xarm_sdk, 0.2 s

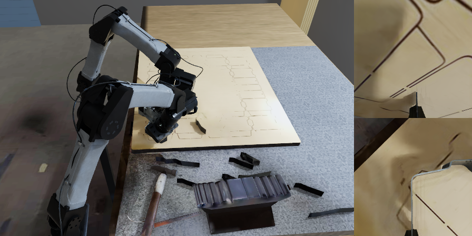R 265 16 39, -31 35 -88, 76 65 -1, 2. L 282 109 40, -27 -17 -95, 60 -80 -2, 2. Camera 239 -693 759, 11 74 -67, 99 -15 0
right.set_servo_cartesian([264.8, 16.2, 39.0, -179.1, -28.2, 129.8])
right.set_gripper_position(14)
left.set_servo_cartesian([282.1, 108.9, 40.5, -178.8, 18.5, 37.2])
left.set_gripper_position(15)

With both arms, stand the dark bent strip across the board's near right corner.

right.set_servo_cartesian([266.1, 16.7, 36.5, -179.8, -27.7, 130.0])
right.set_gripper_position(0)
left.set_servo_cartesian([282.7, 111.0, 39.1, -178.5, 18.1, 36.9])
left.set_gripper_position(0)
